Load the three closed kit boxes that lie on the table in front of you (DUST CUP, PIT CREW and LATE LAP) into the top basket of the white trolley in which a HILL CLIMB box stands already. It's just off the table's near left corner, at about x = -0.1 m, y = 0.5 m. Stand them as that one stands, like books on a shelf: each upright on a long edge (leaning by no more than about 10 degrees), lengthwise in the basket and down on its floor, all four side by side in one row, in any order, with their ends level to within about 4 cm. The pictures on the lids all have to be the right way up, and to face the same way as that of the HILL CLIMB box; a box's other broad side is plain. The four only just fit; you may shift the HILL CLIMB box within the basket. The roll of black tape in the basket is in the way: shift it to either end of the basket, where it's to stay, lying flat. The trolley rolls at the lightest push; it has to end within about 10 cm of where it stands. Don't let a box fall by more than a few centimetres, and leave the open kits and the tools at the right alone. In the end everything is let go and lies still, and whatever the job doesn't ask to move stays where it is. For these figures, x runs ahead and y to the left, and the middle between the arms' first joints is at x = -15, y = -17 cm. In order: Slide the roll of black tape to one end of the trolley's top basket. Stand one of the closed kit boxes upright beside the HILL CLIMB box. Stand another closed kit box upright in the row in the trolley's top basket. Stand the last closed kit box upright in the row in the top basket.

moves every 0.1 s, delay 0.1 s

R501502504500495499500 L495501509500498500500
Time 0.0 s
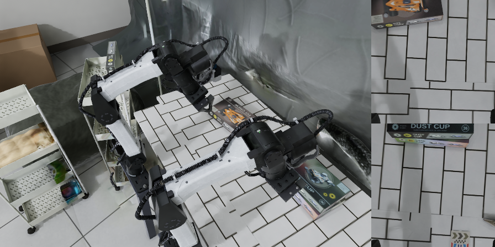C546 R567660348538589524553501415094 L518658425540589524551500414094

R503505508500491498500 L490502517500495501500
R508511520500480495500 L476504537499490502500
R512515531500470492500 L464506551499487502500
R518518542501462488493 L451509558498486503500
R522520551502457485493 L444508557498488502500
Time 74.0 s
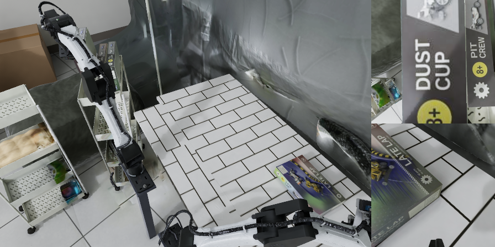C546 R639712346528548583596490473000 L390658499495584555599497514034

L507496517506504497500
L508495518506504497500
L507495518507504497500
L507494519507504497500
L506494519507504498500
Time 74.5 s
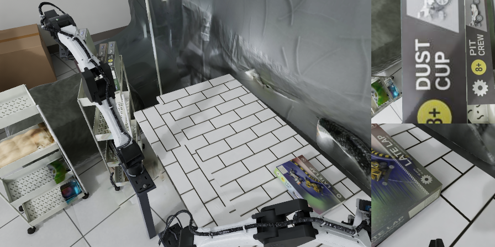C546 R639712346528548583596490473000 L390659499496584554599496514034

L506494519507504498500
L506494519507504498500
L506494519507504498500
L506494519507504498500
L506494519507504498500
L500500500500500500500
L500500500
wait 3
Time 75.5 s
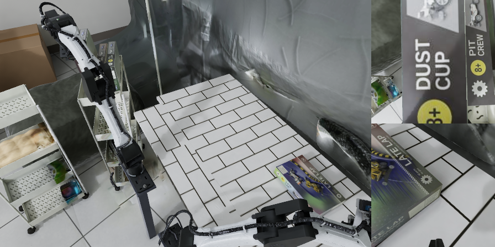C546 R639712346528548583596490473000 L390659499496585553599496513034

L499498501
L499498501
L499500503
L500501505
L500505509501500499500
L501508514
L503511517
L503514520501501499500
L506516519499501499500
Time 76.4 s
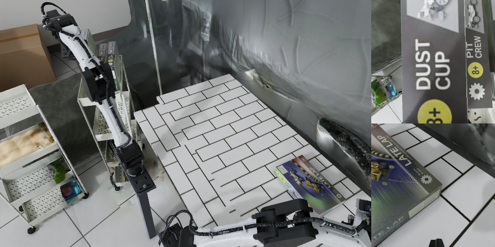C546 R639712346528548583596490473000 L392660500498585553599495513034

L507514517498500499500
L507518516
L505523514497500500500
L503527512
L502522510499500501500
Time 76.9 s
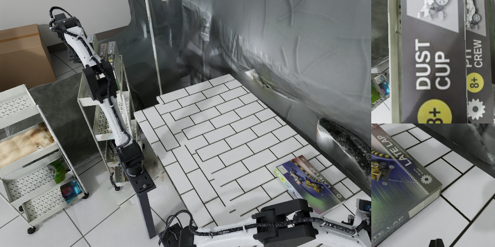C546 R639712346528548583596490473000 L395668504500588548599493513034

L502518510
L502509509503500503500
L502505508504500503500
L503502506503500503500
L502504501501500502500
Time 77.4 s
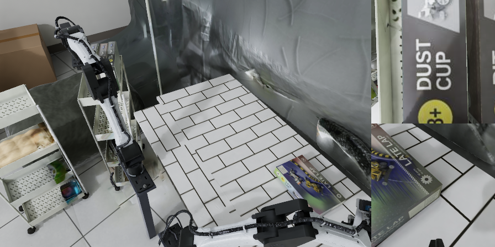C546 R639712346528548583596490473000 L395679507501590544599492514034

L502506497499500501500
L502507495
L501507494498500500500
L501507494498500499516
L501507494497500499516
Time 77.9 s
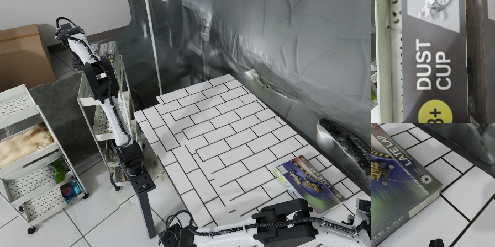C546 R639712346528548583596490473000 L394679508500589545599493514036

L502507494497500499511
L502507494
L502507494
L502507494
L502507494
L502507494
L502506494
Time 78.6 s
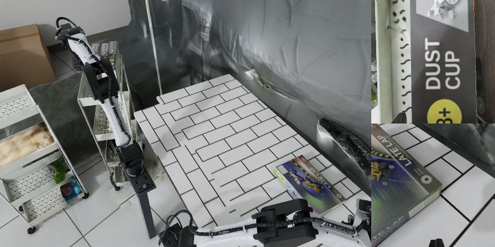C546 R639712346528548583596490473000 L394680508501589545599492514049

L502504495
L501501496
L501500497
L501500497
L501500497
L501500497
L501500497
L501500497
L501500497
L501500497
L501500497
L501494495
L502489493
L503475486
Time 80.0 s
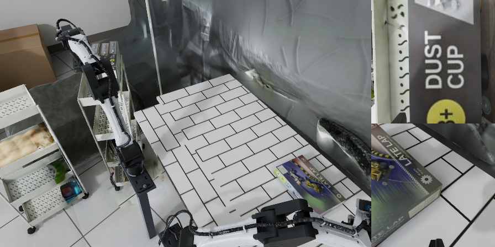C546 R639712346528548583596490473000 L395681507501590543599492514049

L504460481501501501500
L505449470503501502500
R499500499 L507448459503501502500
L523456451503505501500
L538458452506510502500
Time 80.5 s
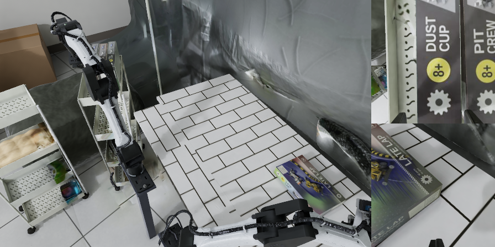C546 R639712346528548583596490473000 L395669499499590544599494514049

L563475458508518501500
L578493467508524500500
L586507478509528500500
L588508489512531500500
L587508492514531500494
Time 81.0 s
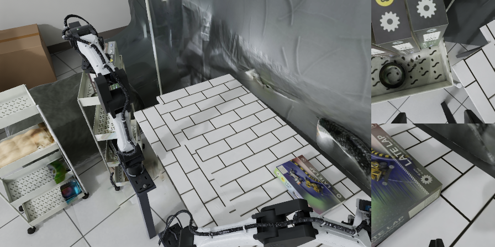C546 R639712346528548583596490473000 L421666481508589545600495492049

L585507491515530500494
L586508490515530499491
L585508489514530498494
L585509488514530497492
R498500499 L585510487513530496495
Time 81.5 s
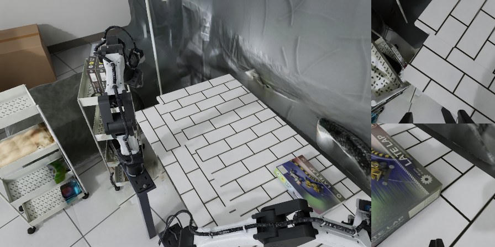C546 R639712346528548583596490473000 L456674472527584546588498452037

L585512486513529495493
L584512487512528494495
R499498500 L583511488512527493493
R500498500 L582511489513527493495
R500497500 L583510488513526492493
